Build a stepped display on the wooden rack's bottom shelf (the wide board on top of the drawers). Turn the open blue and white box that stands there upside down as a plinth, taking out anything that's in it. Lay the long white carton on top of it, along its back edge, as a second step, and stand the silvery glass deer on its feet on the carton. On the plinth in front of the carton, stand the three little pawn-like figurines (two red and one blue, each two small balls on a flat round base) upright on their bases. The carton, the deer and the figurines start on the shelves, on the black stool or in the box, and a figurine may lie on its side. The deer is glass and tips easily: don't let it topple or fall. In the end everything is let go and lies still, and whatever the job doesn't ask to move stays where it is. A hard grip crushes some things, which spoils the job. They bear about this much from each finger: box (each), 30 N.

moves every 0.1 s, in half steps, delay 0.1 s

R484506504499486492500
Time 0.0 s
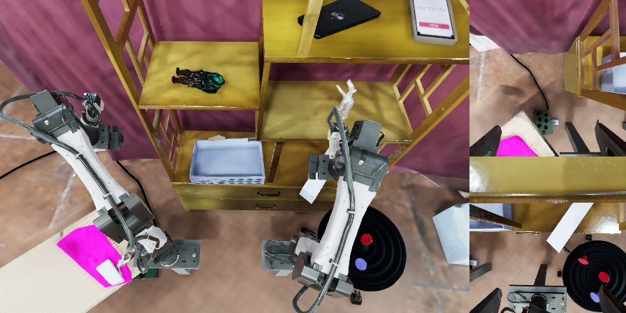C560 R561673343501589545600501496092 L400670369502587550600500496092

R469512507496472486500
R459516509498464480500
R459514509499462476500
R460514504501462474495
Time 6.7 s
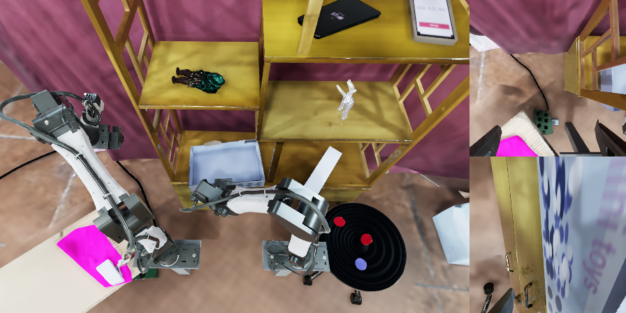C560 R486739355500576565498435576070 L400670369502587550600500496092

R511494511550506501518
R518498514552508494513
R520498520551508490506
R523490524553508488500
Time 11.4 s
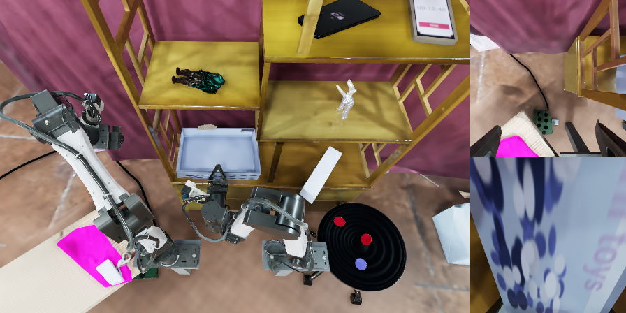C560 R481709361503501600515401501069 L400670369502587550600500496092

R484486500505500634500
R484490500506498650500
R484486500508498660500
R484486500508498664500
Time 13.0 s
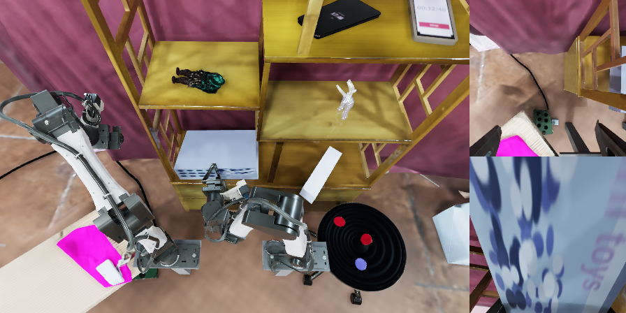C560 R481710361505500600519598499069 L400670369502587550600500496092

R454570503496486537500
R456570501495486525500
R458574501494484515500
R464574500495486509500
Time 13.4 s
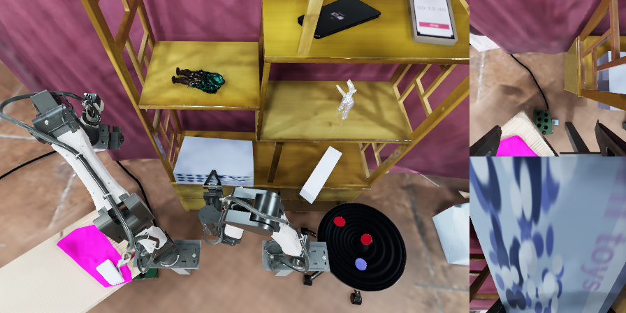C560 R478722362502503600504600497069 L400670369502587550600500496092

R470566499494488505500
R474548499494490503500
R476536499494492505500
R478532498496492500514
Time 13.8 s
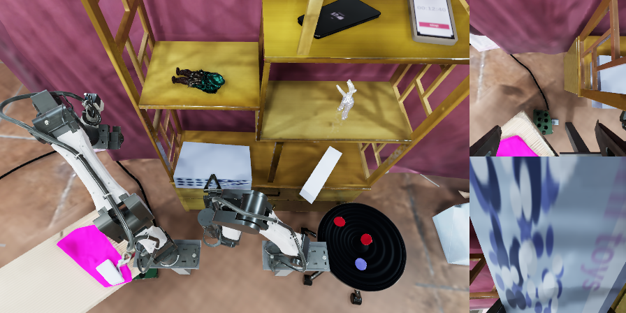C560 R477730362500505600501600495069 L400670369502587550600500496092

R480530498496492498512
R480528498496492496506
R480520498498492496500
R480520498498492496500
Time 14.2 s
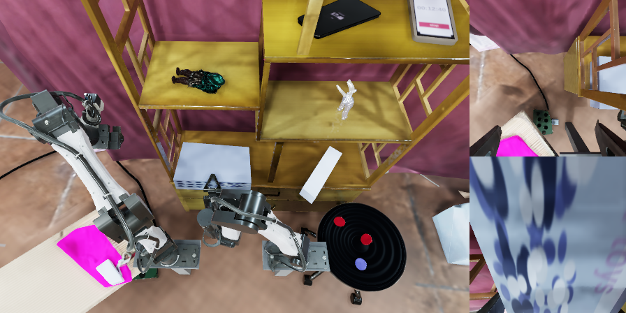C560 R476731362499506600499600494081 L400670369502587550600500496092

R480520498498492496500
R484526498496494496510
R488530497492496497510
R493524477491498495505
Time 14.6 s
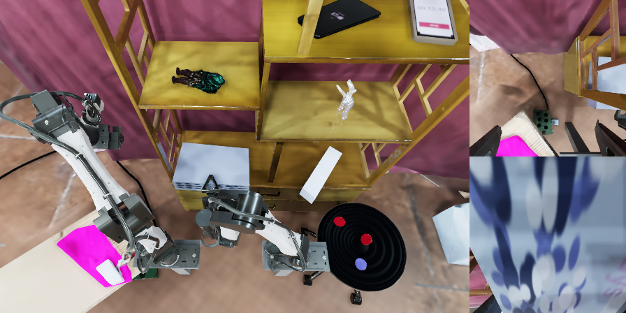C560 R474734362497508600502600492088 L400670369502587550600500496092

R495510456494498497500
R497490438499496492500
R503472431502494486500
R513450452508492481500
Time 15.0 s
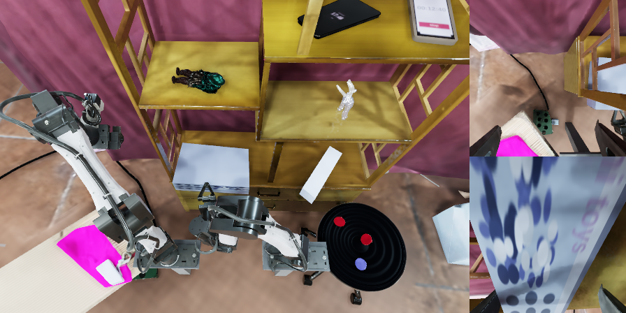C560 R471738354492513599512599488091 L400670369502587550600500496092

R519430476510490481500
R523430512512498477500
R517442530511502475500
R516468551508508477500
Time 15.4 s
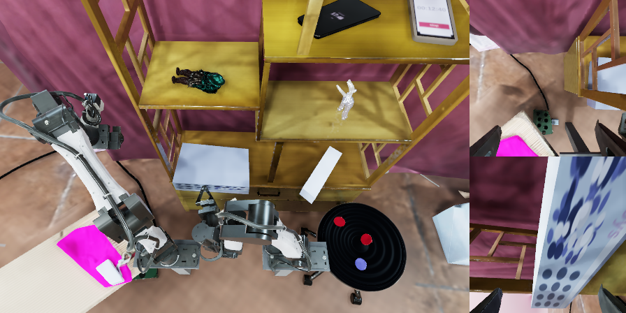C560 R471729349487509599517598493091 L400670369502587550600500496092

R519484564504514481500
R512488557501512490500
R505490548501510494500
R507496544499508494500
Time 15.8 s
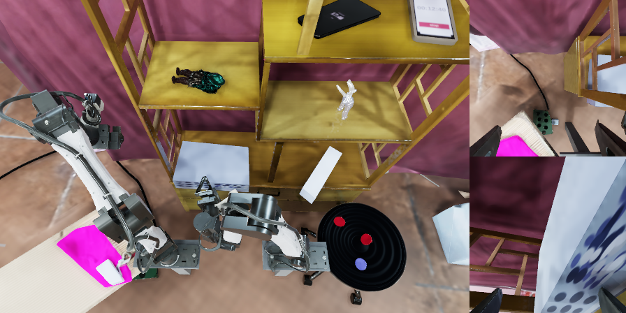C560 R472726357492508599523597494091 L400670369502587550600500496092

R509498541500510496500
R510502535499508494500
R509504527500506496500
R509506525499506494500
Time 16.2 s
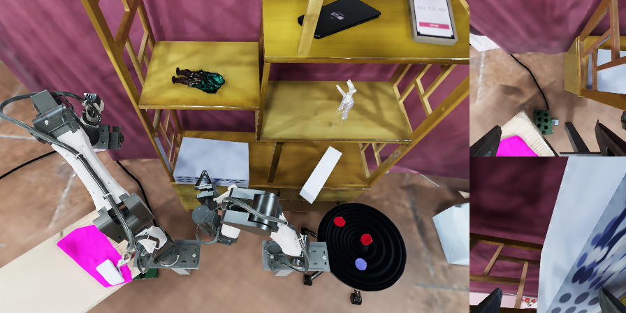C560 R472725362495508600523597494091 L400670369502587550600500496092

R509506527499506494500
R511506531499508494500
R511506531499508494500
R511508525499506494500
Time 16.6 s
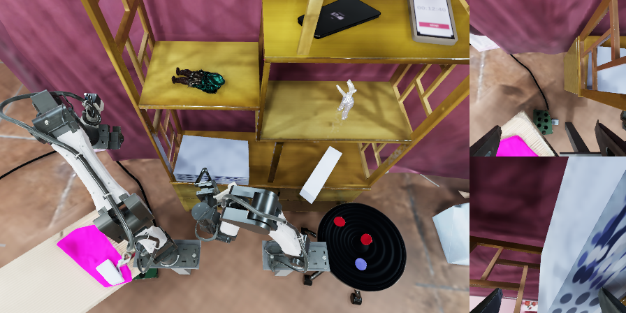C560 R472725364497507600522597494091 L400670369502587550600500496092

R510508517499504494500
R509508513499504494500
R509506513499504494500
R509504513499504494500
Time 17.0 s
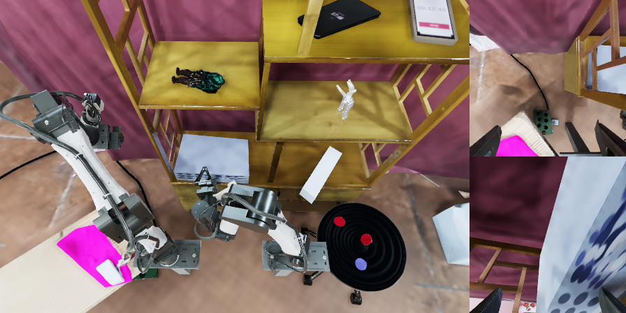C560 R472725365497508600523597493091 L400670369502587550600500496092

R509504513500504496500
R509504511
R507504505
R504502502
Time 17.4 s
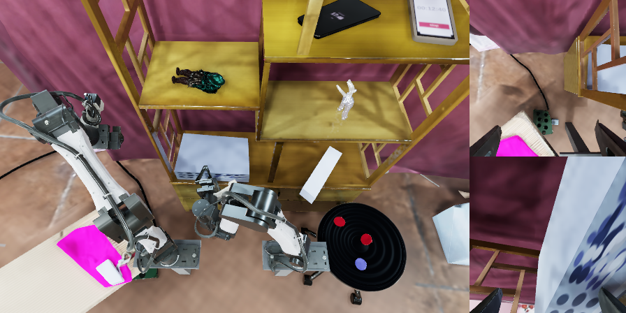C560 R473726367498508600524597493091 L400670369502587550600500496092

hold
hold
R502492486500500498500
R503484472
R524462463494500487500
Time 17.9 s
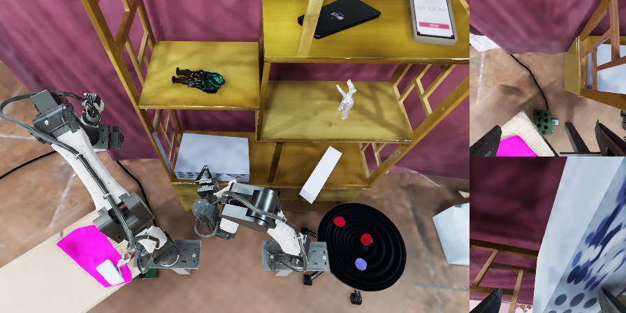C560 R473727367499509600527596492091 L400670369502587550600500496092

R548434459490498481500
R569418466490498485500
R576428474489498491500
R566456479489496491500
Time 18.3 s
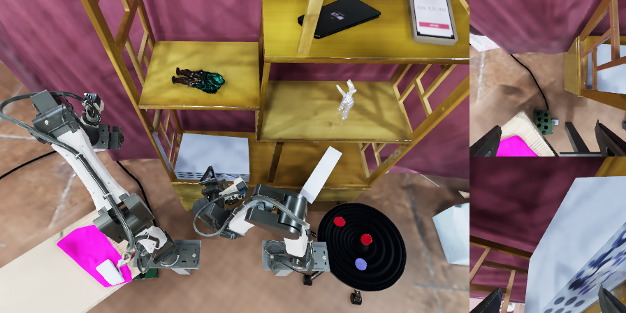C560 R481720362500517599545588485091 L400670369502587550600500496092

R568474482487496491500
R579486483487498487500
R583490483485498488500
R583494483485500488500
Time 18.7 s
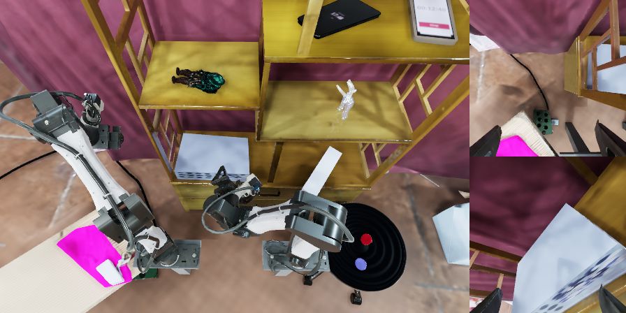C560 R494716360502526597557579478091 L400670369502587550600500496092

R583500483485500488500
R584508481482500486500
R559508485489500491500
R557510486487500491500
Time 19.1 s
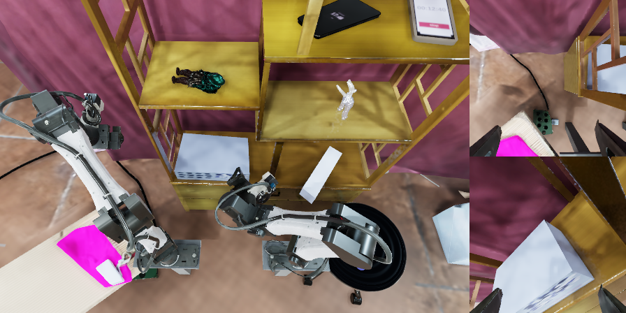C560 R508715358507535593564570469091 L400670369502587550600500496092

R568520480484500486500
R584520479482502484500
R557514484487502489500
R557516484485502488495
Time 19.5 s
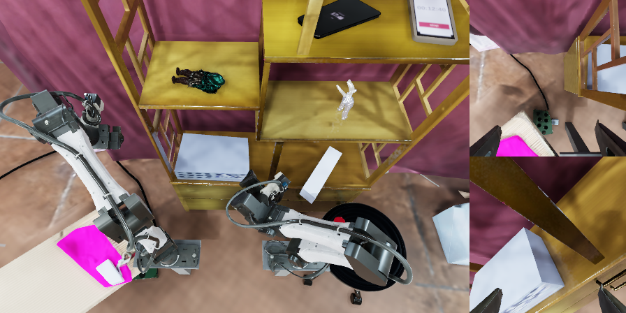C560 R519717356512543590569561462091 L400670369502587550600500496092

R566522481480504486495
R580518479480504486500
R551516484487502491500
R552516482485500488500
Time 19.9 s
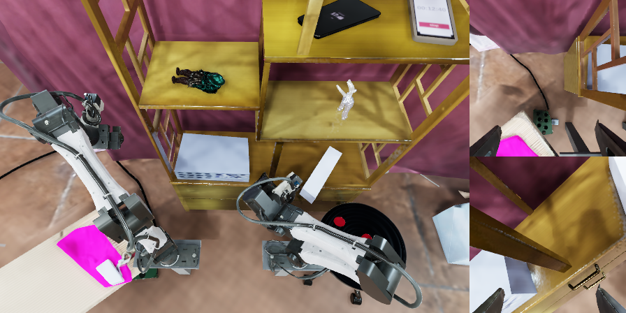C560 R531718354519551584572551453087 L400670369502587550600500496092

R564518481478504484500
R576512480476506485500
R573502486476504486500
R571492490476502486500
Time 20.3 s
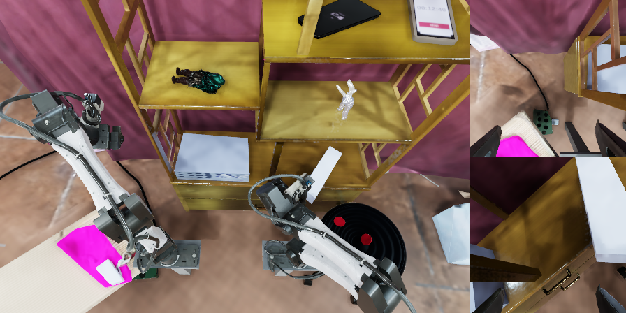C560 R544721350529559575572538442087 L400670369502587550600500496092

R568482497476502486500
R564476511477496488495
R565480523475490489495
R562484529472486487500
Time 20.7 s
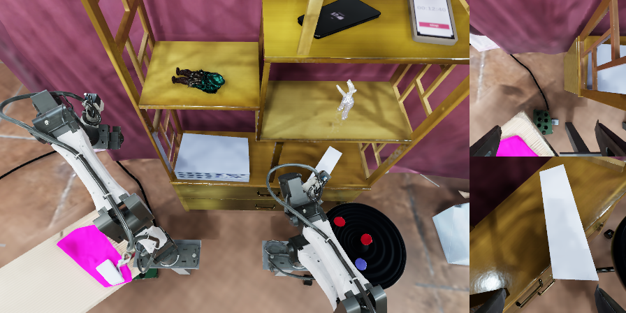C560 R559720350540567563568524431083 L400670369502587550600500496092

R543508542473476489500
R532526551473470493500
R526540550473470495500
R512524539484476498500
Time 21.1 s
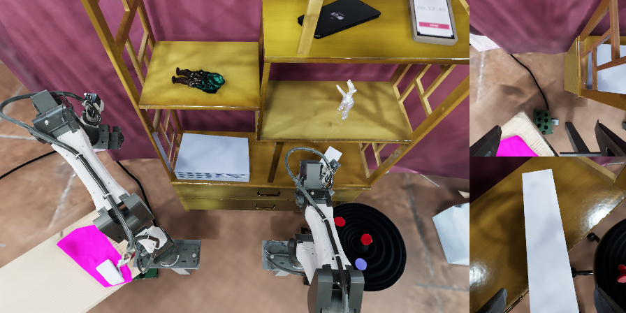C560 R569724355541575551572508431082 L400670369502587550600500496092

R506516536492480499500
R508506537500484500500
R510510535500488500500
R507508529500490500500
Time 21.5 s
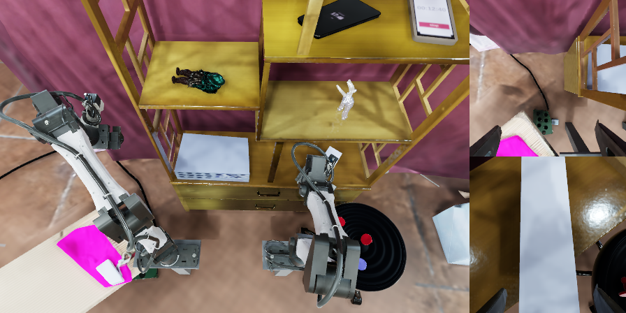C560 R572731359537580547577501437082 L400670369502587550600500496092

R505502528502492500500
R505496526504494500500
R505494526504494500500
R505494526504496500500
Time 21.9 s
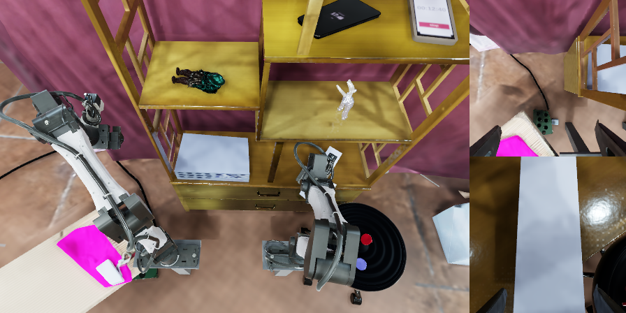C560 R573735361535583545580499440082 L400670369502587550600500496092

R505494526506496499500
R505494526506496499500
R504490522506498499500
R502486518506498499500
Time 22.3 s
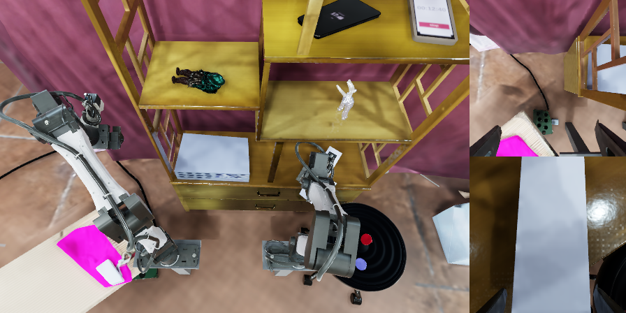C560 R574737363534584543581498441082 L400670369502587550600500496092

R502482518510500499500
R502482516510500499500
R502482516510500499500
R500484514508500499500
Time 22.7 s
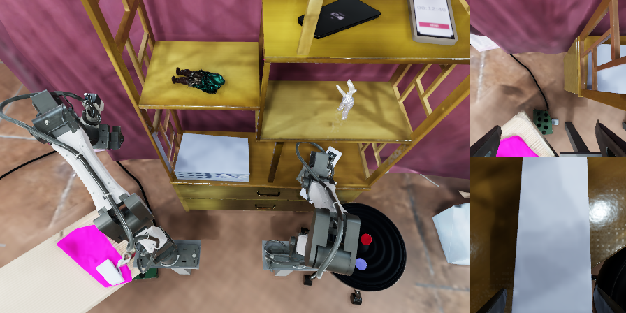C560 R574737363534583544581498442082 L400670369502587550600500496092

R499486512508500499500
R499486510506500499500
R499490506
R498492504
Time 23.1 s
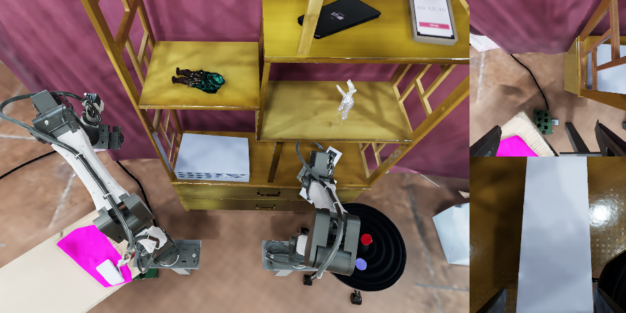C560 R574736365534582546581499442082 L400670369502587550600500496092

R498496502
hold
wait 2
R516504520
R532508537
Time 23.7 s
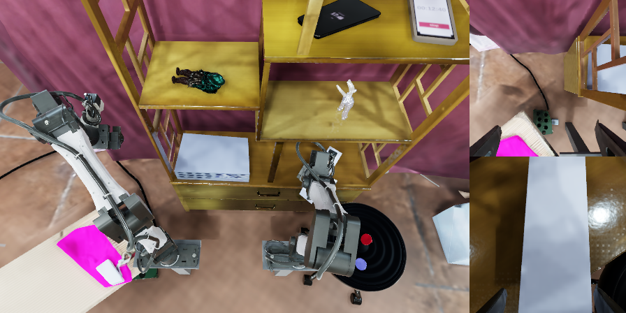C560 R574735365534582547581500442082 L400670369502587550600500496092

R530514531
R526524521494500501500
R526522521494498501500
R529522525494498501500
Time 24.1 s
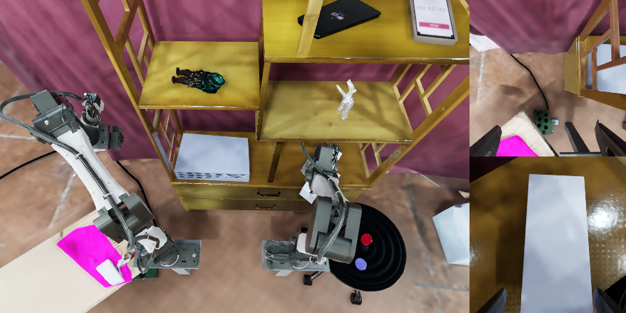C560 R579735372535580548580501441082 L400670369502587550600500496092

R520520516494498501500
R515520512494498501500
R515518510
R517518510
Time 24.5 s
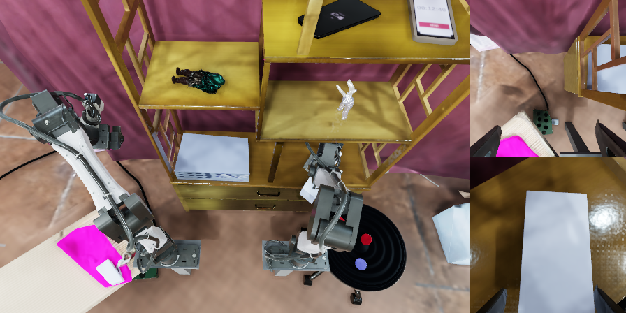C560 R582736376535581548581501441082 L400670369502587550600500496092

R513518507
R513518505
R508516501494500501495
R508516497494500501495
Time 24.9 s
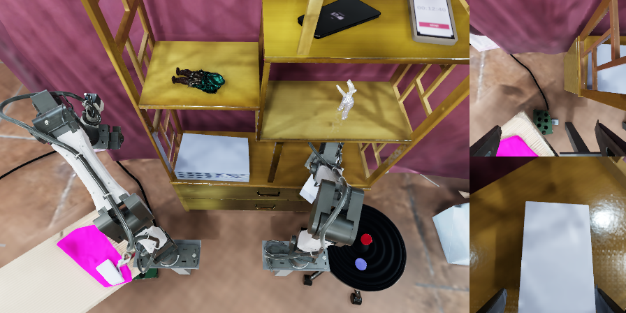C560 R584736378535581548581501441081 L400670369502587550600500496092

R506516495494500501493
R505518493494500501493
R505518493494500501493
R505516493494500501493
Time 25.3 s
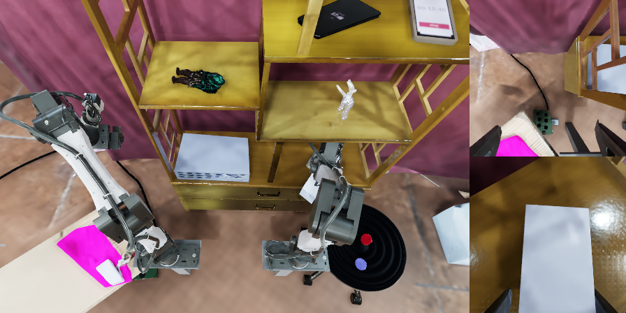C560 R584736378535581548581501441071 L400670369502587550600500496092

R503514494496500500493
R502508496498500500493
R500504498498500500493
R500504496498500500493
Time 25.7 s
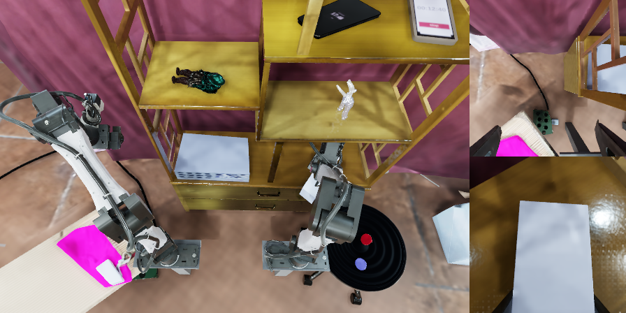C560 R584738378535581547581500441060 L400670369502587550600500496092

R500504496498500500493
R500502498500500500493
R500502498500500500493
R500502496500500500493
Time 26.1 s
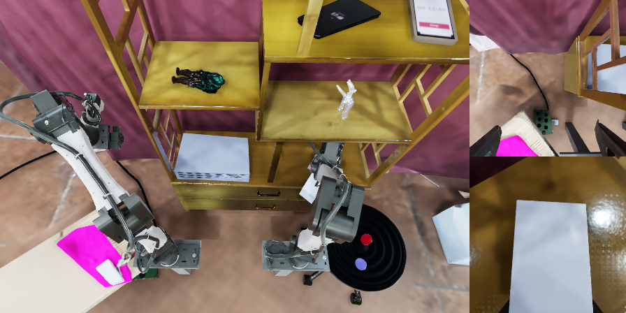C560 R584738378534582547581500441052 L400670369502587550600500496092

R500502496500500500493
R500502496498500500495
R500502498498500500495
R500500498500500500506
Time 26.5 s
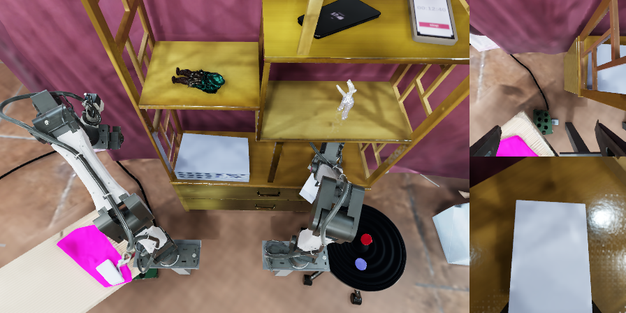C560 R584738378534582547581500441050 L400670369502587550600500496092

R500498498
R498492498
R498486498
R498486498
R500486498
R500486502
R500486502
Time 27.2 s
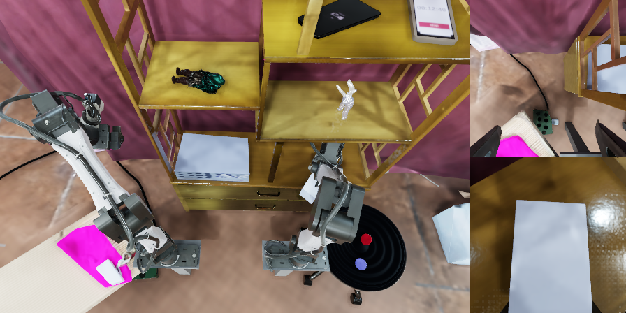C560 R584738377534582546581499441050 L400670369502587550600500496092

R500486502
R500486502
R500488504
R501488506
R501488506
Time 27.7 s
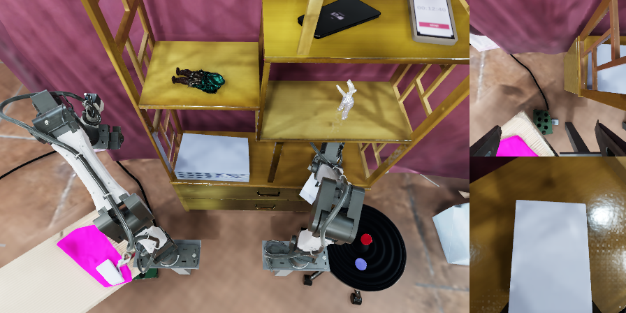C560 R584738377534582545581499441050 L400670369502587550600500496092

R501490506
R501492506
R500496504
hold
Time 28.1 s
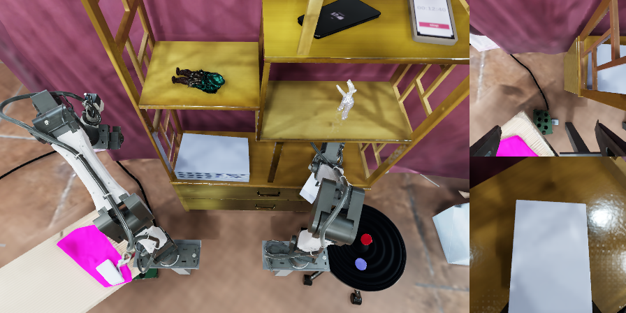C560 R584737377534582546581499441050 L400670369502587550600500496092

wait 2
R488496485493492489509
R477494470485484475500
R471494453478478464500
R467508437471476459500
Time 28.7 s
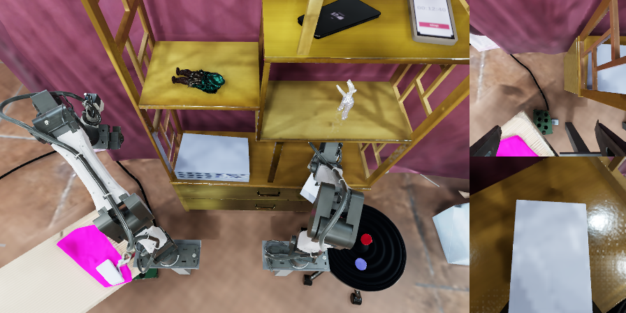C560 R583733377537580548583495445051 L400670369502587550600500496092

R474518426467478455500
R480516426465478454500
R484512427466478451500
R488508429468478451500
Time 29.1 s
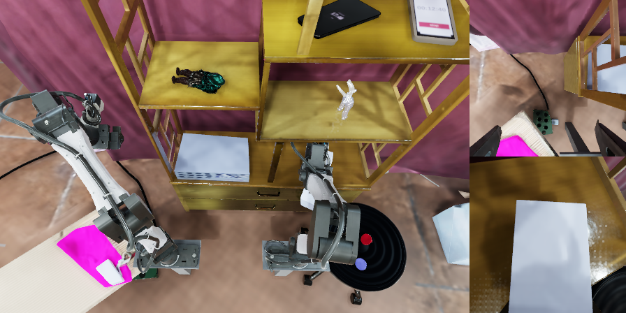C560 R576732369546577545587473459051 L400670369502587550600500496092

R490508429468476451500
R494508430468476449500
R495506432468476449500
R497506434468476449500
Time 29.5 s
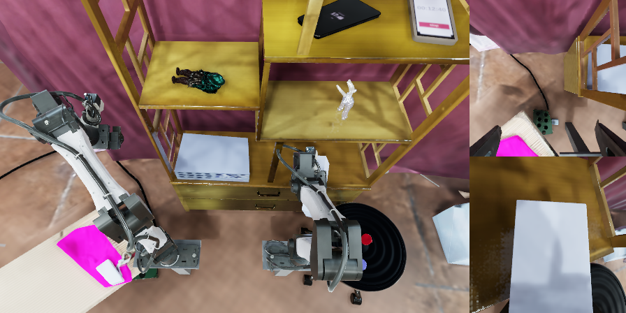C560 R572730362555570545583450476051 L400670369502587550600500496092

R499504436468476449500
R499504438470474449500
R500504442470474449500
R500504446472474449500
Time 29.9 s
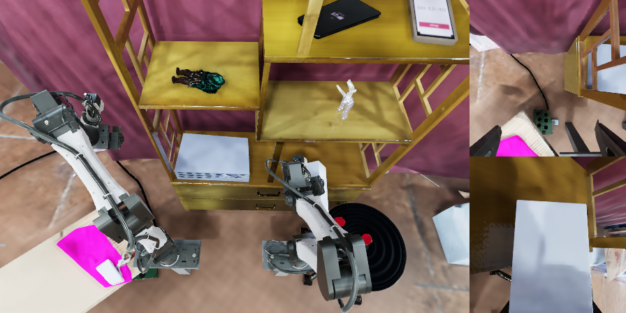C560 R569728355562563548573432495051 L400670369502587550600500496092

R499504450472472449500
R499504452474470449500
R497504456474470450500
R496506460475468452500
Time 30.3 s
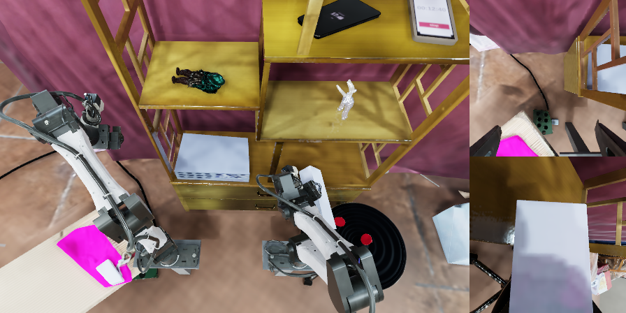C560 R566727349564554554557419513051 L400670369502587550600500496092

R490508465475466454500
R487508469475464456500
R479512474474462463500
R474514479474460467500
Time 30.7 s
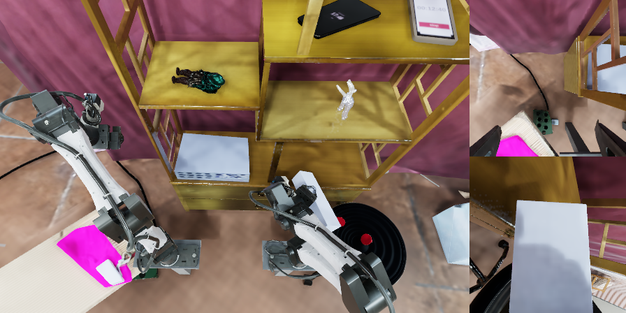C560 R561726346561550562538413532051 L400670369502587550600500496092

R464518482473460475500
R456520485472458483500
R448520488471462493500
R445516490472468501500
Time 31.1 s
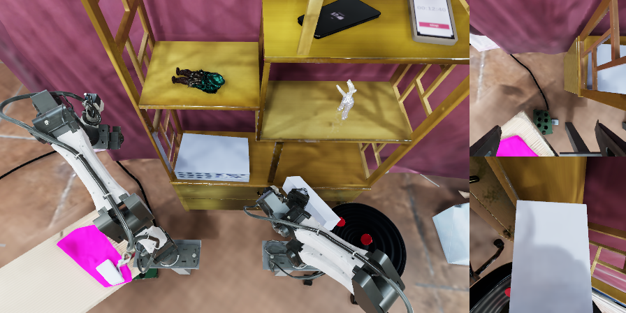C560 R554728344550553569521416550051 L400670369502587550600500496092

R447510494474474505500
R457510493478482504500
R465510492480486504500
R471510491482488504500
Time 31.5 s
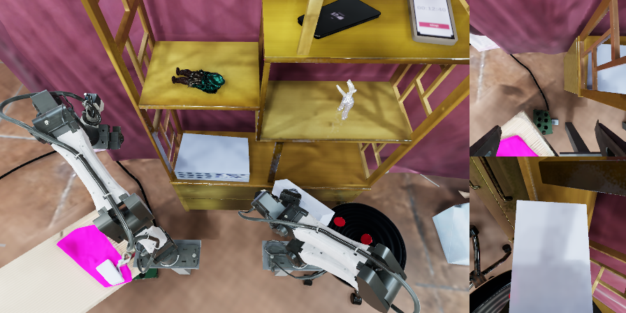C560 R547728343539562568517423561051 L400670369502587550600500496092

R475508493486490504500
R477508492488490501500
R479508492488492499500
R481508492488492499500
